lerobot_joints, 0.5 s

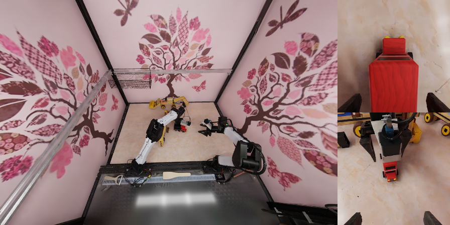R joints -13 76 42 -34 -57 -64, 280 -224 135, 39 77 -50, 89 -45 0, 68. L joints -40 137 122 -66 14 64, 350 -55 49, -6 -27 -96, -96 28 -2, 72. Camera -140 80 871, 64 -3 -77, -4 -100 0
{"right_j1.pos": -12.7, "right_j2.pos": 75.9, "right_j3.pos": 42.2, "right_j4.pos": -33.6, "right_j5.pos": -57.0, "right_j6.pos": -63.5, "right_grip.pos": 74, "left_j1.pos": -40.2, "left_j2.pos": 137.2, "left_j3.pos": 121.9, "left_j4.pos": -66.1, "left_j5.pos": 14.5, "left_j6.pos": 64.3, "left_grip.pos": 78}

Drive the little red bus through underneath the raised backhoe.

{"right_j1.pos": -12.7, "right_j2.pos": 75.9, "right_j3.pos": 42.2, "right_j4.pos": -33.7, "right_j5.pos": -57.0, "right_j6.pos": -63.5, "right_grip.pos": 75, "left_j1.pos": -40.2, "left_j2.pos": 138.3, "left_j3.pos": 122.0, "left_j4.pos": -66.1, "left_j5.pos": 14.6, "left_j6.pos": 63.7, "left_grip.pos": 78}
